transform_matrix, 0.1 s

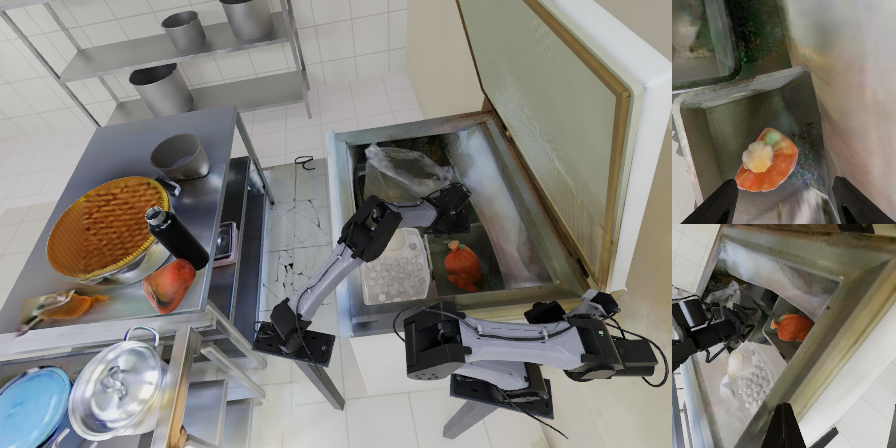R 153 -307 478, 80 10 -60, -40 -66 -64, 0. L 490 -144 274, 42 -35 -84, 5 -91 41, 70. Camera -220 -49 1243, 55 25 -80, 24 -96 -14
right matrix: 0.454 -0.398 0.797 0.153 -0.748 -0.657 0.098 -0.307 0.485 -0.641 -0.595 0.478; gripper: 0.000
left matrix: 0.904 0.055 0.423 0.490 0.220 -0.910 -0.351 -0.144 0.366 0.411 -0.835 0.274; gripper: 0.070

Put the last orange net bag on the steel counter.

right matrix: 0.454 -0.398 0.797 0.153 -0.747 -0.657 0.098 -0.307 0.485 -0.640 -0.596 0.478
left matrix: 0.907 0.061 0.416 0.492 0.217 -0.915 -0.339 -0.145 0.360 0.398 -0.844 0.238; gripper: 0.069
